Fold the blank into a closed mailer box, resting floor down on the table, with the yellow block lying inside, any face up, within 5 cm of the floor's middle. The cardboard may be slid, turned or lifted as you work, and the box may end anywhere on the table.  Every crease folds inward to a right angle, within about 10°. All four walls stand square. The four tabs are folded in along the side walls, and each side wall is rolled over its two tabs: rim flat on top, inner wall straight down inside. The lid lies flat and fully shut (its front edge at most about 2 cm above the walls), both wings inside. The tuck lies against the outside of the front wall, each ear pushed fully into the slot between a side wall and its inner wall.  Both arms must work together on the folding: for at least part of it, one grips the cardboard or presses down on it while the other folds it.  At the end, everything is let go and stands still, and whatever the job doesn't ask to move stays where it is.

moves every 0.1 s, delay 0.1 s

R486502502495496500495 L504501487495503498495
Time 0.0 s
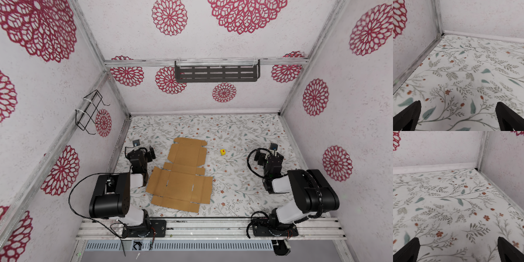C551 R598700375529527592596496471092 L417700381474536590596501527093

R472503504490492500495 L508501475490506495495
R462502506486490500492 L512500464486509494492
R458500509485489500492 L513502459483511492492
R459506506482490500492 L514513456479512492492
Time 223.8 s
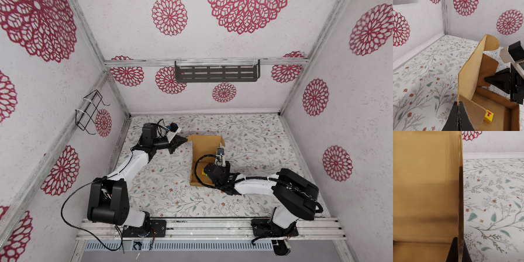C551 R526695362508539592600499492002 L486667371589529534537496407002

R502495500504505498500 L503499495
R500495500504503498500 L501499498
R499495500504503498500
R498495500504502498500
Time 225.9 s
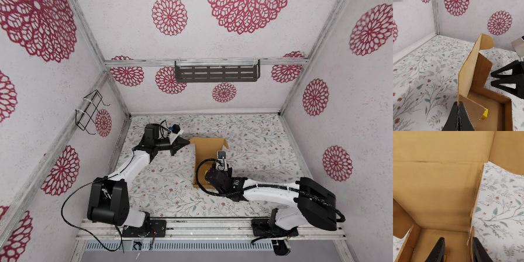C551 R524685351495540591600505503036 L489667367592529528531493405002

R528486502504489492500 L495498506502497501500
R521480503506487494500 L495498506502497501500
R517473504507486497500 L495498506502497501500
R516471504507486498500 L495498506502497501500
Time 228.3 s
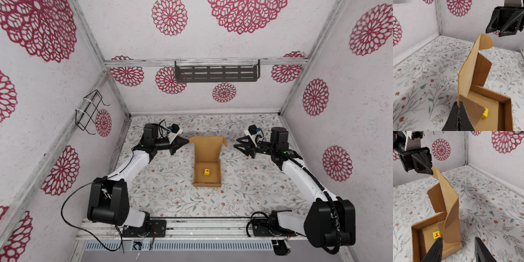C551 R544662362413528541545508589039 L488667369591528530533494406002

R502503505502493498500
R502504501502498498500
R503503503
R504504506501502497500
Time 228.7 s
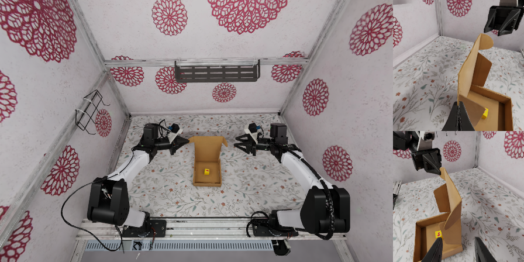C551 R543661363409526532535506593039 L488667369591528530533495406002

R505504507500503497500
R505505507500503497500
R505504508500504497500
R505504509500504497500
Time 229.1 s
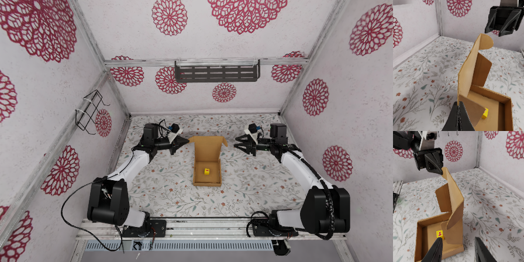C551 R543661362409526532534506594039 L488667369591528530533495406002

R505504509500504497500
R505504509500504497500
R505504509500504497500
R505504509500504497500
R505504508500504497500
R504505507500504498500
R503504505500503498500
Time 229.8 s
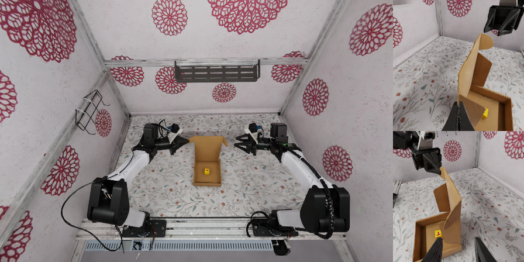C551 R544661363409526533535506593039 L488667369591528530533495406002

R502503504
R502503504
R501502498500508498500
R501501493500514498500
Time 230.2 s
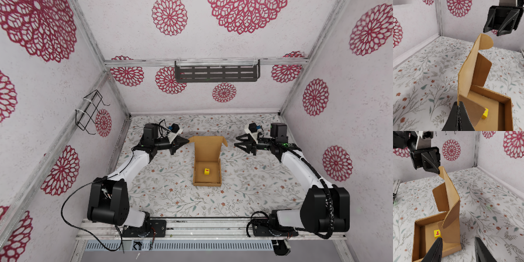C551 R544662364410527534536505593039 L488667369591528530533495406002

R500499487500518498500
R499495485501521499500
R498494489501522499500
R500498491499524500500
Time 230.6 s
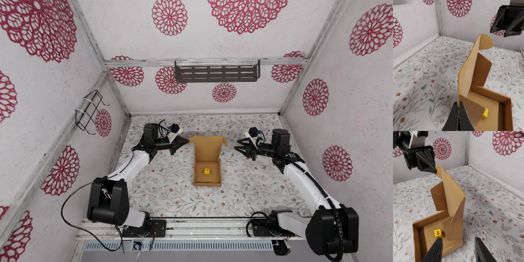C551 R544661358416529546549504587039 L488667369591528530533495406002

R502499493498525500500
R504500493498526500500
R506500494498527500500
R507502494498527500500
